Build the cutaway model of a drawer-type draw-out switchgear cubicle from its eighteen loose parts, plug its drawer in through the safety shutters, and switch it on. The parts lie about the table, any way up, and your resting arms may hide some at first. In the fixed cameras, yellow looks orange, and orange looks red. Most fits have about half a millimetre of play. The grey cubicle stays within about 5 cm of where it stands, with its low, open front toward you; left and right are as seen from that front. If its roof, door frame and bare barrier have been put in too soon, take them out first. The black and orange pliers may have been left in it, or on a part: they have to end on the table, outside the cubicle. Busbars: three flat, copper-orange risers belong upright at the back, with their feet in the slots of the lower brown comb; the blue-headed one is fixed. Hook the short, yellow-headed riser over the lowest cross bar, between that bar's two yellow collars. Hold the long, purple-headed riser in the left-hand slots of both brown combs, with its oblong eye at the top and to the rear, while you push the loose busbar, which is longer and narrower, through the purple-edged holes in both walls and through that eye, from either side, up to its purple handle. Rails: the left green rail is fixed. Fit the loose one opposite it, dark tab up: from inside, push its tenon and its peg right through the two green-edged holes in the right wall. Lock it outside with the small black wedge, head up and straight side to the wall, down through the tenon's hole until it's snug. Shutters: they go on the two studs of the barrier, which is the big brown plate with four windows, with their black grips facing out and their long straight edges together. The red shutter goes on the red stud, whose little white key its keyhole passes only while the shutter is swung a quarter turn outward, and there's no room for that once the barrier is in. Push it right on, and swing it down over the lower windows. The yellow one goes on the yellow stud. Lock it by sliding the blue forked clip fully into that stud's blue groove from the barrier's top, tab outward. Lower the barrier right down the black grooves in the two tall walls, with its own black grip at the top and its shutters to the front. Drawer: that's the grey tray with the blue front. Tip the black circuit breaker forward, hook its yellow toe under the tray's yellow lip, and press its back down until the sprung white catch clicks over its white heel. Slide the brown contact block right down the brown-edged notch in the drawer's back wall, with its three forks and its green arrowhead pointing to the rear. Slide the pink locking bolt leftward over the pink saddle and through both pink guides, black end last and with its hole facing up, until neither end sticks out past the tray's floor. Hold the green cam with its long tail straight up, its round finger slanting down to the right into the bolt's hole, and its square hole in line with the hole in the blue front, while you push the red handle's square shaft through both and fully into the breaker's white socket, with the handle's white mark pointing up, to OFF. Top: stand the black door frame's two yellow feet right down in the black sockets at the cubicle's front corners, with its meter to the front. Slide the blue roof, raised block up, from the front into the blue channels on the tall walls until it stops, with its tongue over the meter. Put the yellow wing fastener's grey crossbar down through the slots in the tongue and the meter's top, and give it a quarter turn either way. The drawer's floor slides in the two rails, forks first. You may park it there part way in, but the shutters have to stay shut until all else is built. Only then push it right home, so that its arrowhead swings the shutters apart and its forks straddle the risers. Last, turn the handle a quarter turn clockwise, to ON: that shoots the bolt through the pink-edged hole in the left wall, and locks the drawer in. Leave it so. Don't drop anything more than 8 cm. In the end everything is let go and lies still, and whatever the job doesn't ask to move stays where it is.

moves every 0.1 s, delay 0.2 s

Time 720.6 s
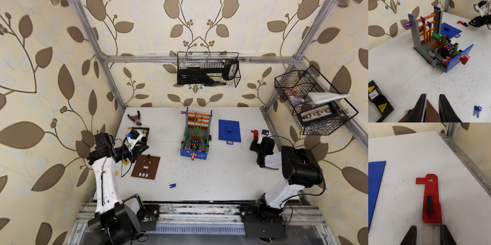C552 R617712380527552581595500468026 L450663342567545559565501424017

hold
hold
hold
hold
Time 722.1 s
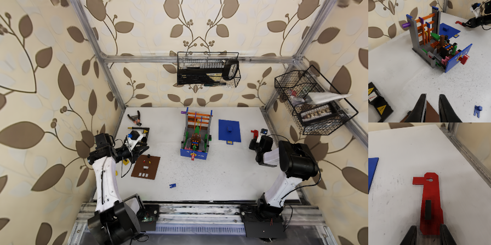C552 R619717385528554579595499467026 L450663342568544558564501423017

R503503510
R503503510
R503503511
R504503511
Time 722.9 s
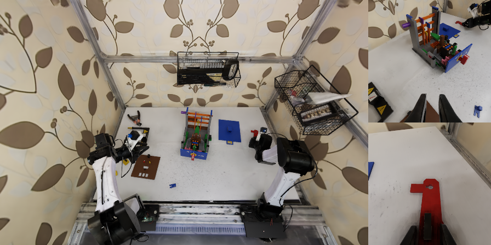C552 R620719389528553580594499467026 L450663342568544558564501423017

R501502505501500499474
R501502505501500499490
R501502504501500499493
R501502502500500500493
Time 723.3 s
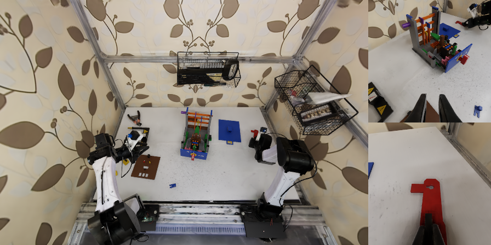C552 R620719390528552580594499467007 L450663342568544558564501423017

R500502500499500500493
R500502499
R500502499
R500502499
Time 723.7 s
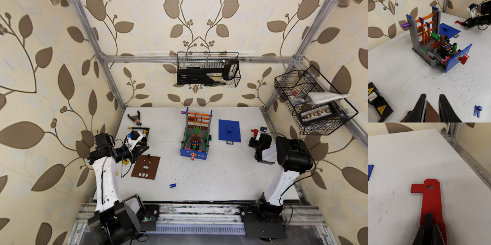C552 R620719391528552581595499467007 L450663342568544558564501423017

R500502499
R500502499
R500502498
R500502498
R500502498
R500502498
R500502499
R500502498
R500502498
R500502498
R500502498
R500502498
R499502498
R500502498
R500502499
R500502499
R500496498 L502500501495499499500
R500490499 L504500503490497497500
R497476499500499500493 L506499506484495496500
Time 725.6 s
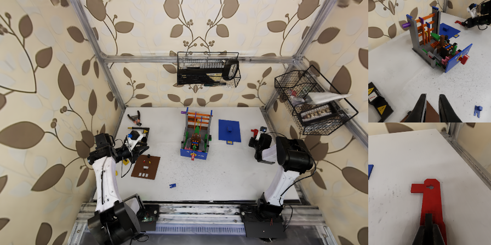C552 R620719391528552581595499467007 L450664342568544558564501424017

R494462501 L506497508480493497500
R483454502503496498493 L504495509480491498506
R474449505506494496493 L502496508481490499506
R465451507507492494493 L501499506482490499500
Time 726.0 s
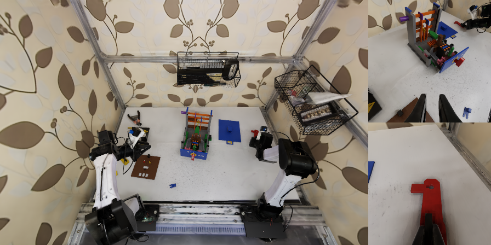C552 R620714388528556578595498468007 L453664344569549553567484427019

R471463507506493495493 L500499505486492500500
R473464504506494495493 L500499505486492500500
R472462501506494494493 L501497505486492500500
R465455500508493493493 L503496506485491500500
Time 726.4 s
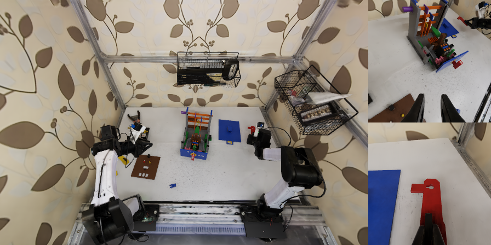C552 R611706388523555580597496475007 L454664345567555550571473435022

R471459502508494495493 L502497504489493501500
R474462498508494495493 L501498504488492501506
R474465494507494495493 L501498505487491501506
R467460491507492494493 L502496507486490501500
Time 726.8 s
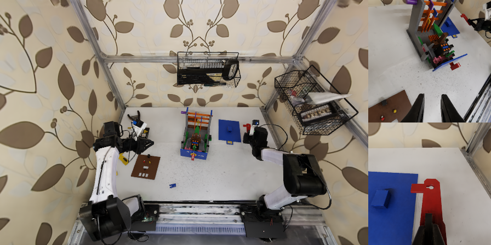C552 R601698387519553582598492483007 L455664347565560546574462445025

R472464494508494495493 L501496505490492501500
R474465491508494495493 L501497505489491501500
R474468488507494495493 L502497505488490501500
R469464483507492495493 L504496507487489501500
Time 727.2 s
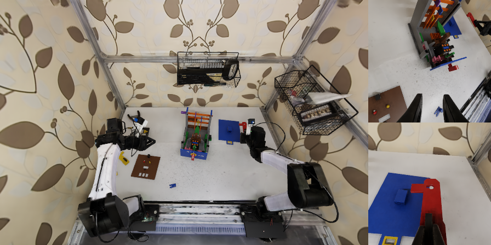C552 R592691383515551585599488490007 L456664348563564544577454455027

R476467488507494496493 L501496506491491502500
R478468486507494496493 L501496506490490502507
R477470482507494496493 L501496507489489502507
R471466477508492495493 L503495508488488502500
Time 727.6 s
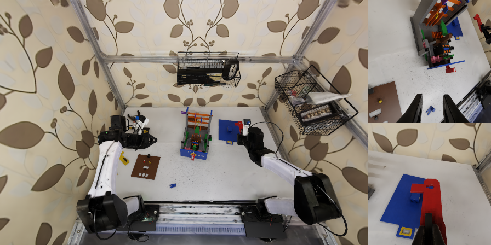C552 R584684378510549587599484498007 L458664350561568541579448467030

R477469483508494497493 L501495506491490503500
R480471482508494497493 L501496506491489503500
R480473479507494496493 L502496506491488502500
R475469473508491496493 L503495508489487502500
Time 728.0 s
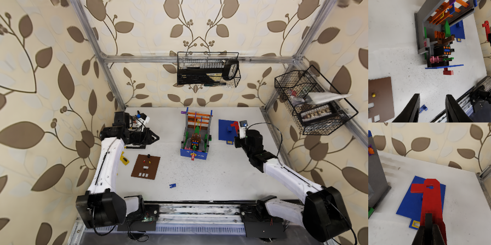C552 R576677371504546589598480506007 L460663351558572538581445480034

R481471479508493497493 L501496507492489502500
R476476491508493497493 L501495508492488503506
R468482500507491495493 L502495507491487503506
R457480504508488495493 L505493509490486503500
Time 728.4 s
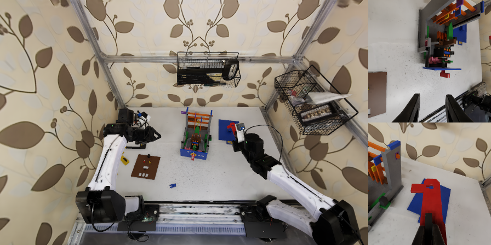C552 R569672364497543590596476514008 L462663352556575536582442494036

R467475507510491498493 L501495507493489503500
R466467511513492500493 L501496506493487503500
R462464515515492501493 L502496506493486503500
R451463517515489501493 L505494508492485503500
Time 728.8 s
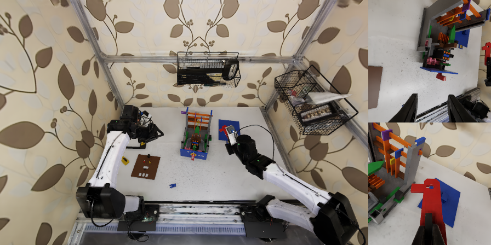C552 R559675363491546588591468526007 L464662354552578535581442507039

R460463515515492503493 L502494508494488503500
R460462513515492504493 L501494508494486503505
R457463511516491504493 L502494508494485502505
R448464511516490504493 L505493508493484502500
